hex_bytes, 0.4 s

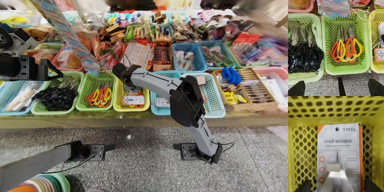R -75 506 337, -1 91 43, 100 0 2, 75. L -365 247 220, 2 88 47, 100 -2 -1, 92. Camera 575, -1 89 46, 100 1 0

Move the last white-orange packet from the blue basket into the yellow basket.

83E8FA65C8F580F638312800800800800800800000
